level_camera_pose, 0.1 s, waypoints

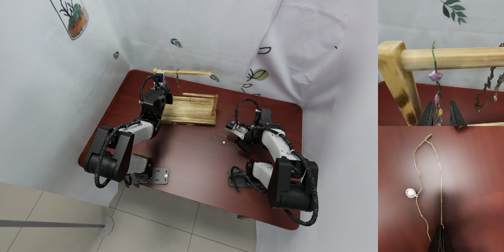R 215 847 360, -36 90 25, 53 -2 85, 2. L -114 687 569, 15 14 98, 99 1 -15, 18. Camera 862, -1 89 46, 100 1 0
R554712340464590525553498585002 L472672392515514598599501485018

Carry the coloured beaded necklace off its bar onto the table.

R553710340461589524552500585000 L472668393515508598599500485019
